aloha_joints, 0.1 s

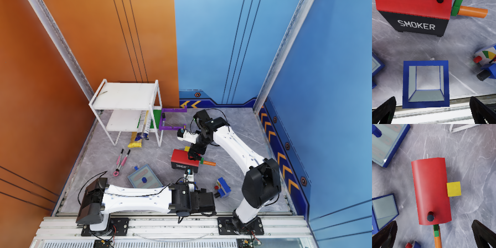R joints 27 95 86 -64 -17 -42, 302 -98 179, 13 37 -92, 95 -32 0, 97. L joints -86 107 90 -63 -29 -78, 110 -74 137, 52 -10 -85, -11 -99 4, 97. Camera -125 -63 879, 64 0 -76, -1 -100 -1
[-1.509, 1.869, 1.567, -1.105, -0.514, -1.358, 0.99, 0.477, 1.662, 1.502, -1.115, -0.291, -0.737, 0.99]

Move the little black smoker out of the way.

[-1.516, 1.884, 1.566, -1.152, -0.497, -1.378, 0.99, 0.474, 1.706, 1.454, -1.121, -0.232, -0.839, 1.00]
